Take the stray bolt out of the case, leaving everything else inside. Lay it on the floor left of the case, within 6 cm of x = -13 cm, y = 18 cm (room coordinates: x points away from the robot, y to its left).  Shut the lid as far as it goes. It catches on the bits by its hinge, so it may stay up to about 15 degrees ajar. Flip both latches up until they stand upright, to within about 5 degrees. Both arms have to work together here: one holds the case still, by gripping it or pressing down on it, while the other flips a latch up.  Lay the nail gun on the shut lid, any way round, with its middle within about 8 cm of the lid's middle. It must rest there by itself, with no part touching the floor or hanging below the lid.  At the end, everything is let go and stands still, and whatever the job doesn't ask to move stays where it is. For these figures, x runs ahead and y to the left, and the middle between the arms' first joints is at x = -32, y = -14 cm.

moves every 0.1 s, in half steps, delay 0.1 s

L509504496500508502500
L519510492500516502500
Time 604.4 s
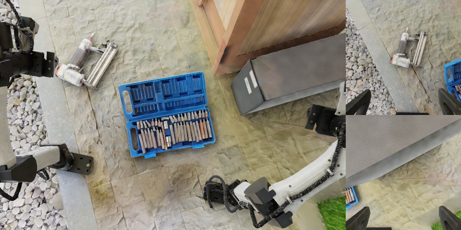C578 R607703297509587548598500481094 L403704337510587549598499481094

L535518484501532504493
L548520477505544505493
L560514473510554506491
L563510472511558504495
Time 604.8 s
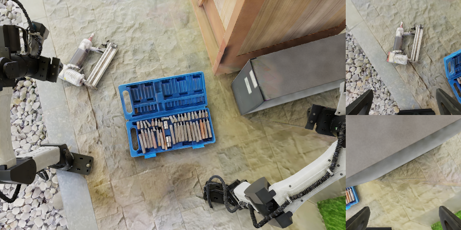C578 R607703297509587548598500481094 L406709334513589543595501469087

L564508476513558503493
L565512478511558504495
L564514476511558504492
L564512476511560502495
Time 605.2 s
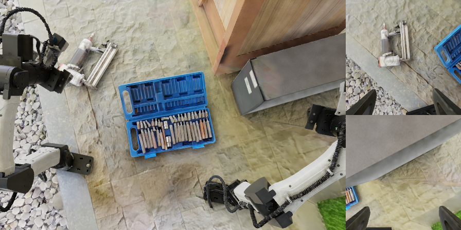C578 R607703297509587548598500481094 L415713330522589540583504445077

L562512474511558502493
L564512474511558502495
L565514471510560500492
L563514472508560500495
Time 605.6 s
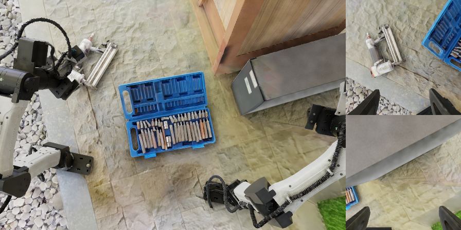C578 R607703297509587548598500481094 L423718326529590533565508424068

L563516472508558500493
L563516470508558500495
L563518470506558501492
L561518470506558501495
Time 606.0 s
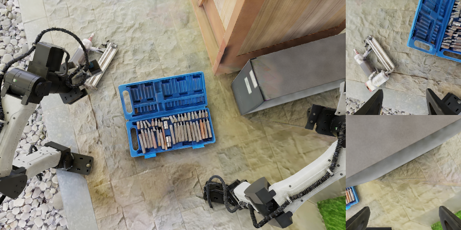C578 R607703297509587548598500481094 L431722322534591526541510409059

L563520472506558501493
L563524472502558502495
L563528472502558502492
L563528470500556502495
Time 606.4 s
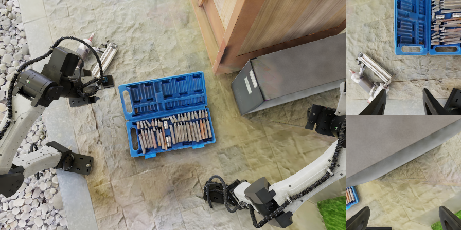C578 R607703297509587548598500481094 L439725318537591518514513402050

L561528468500558502493
L561528468500558502495
L561528468500558502492
L560530466498558502495
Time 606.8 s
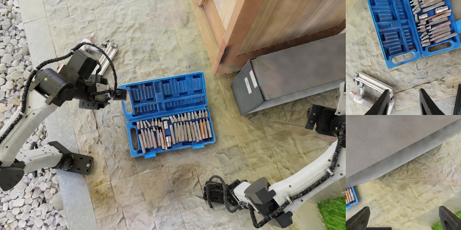C578 R607703297509587548598500481094 L449730315537593507483514402039

L560528464498556502493
L558528465498556502495
L560526464498558500492
L558524467498558500495
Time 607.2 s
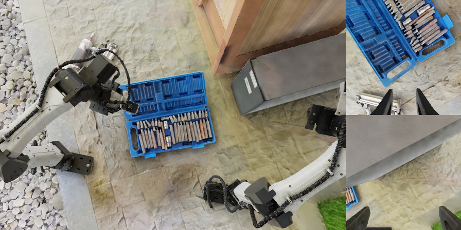C578 R607703297509587548598500481094 L456735311533594499460513409031

L558522467500558500493
L559516469500558500495
L559516471500558498492
L557518471500556498495
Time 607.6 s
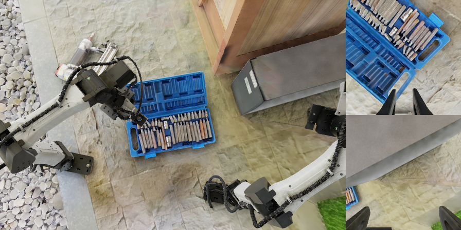C578 R607703297509587548598500481094 L464741307527596490436510424022

L551524470498556500500
L548526469498558500500
L547528471498558500500
L543530472498554500500
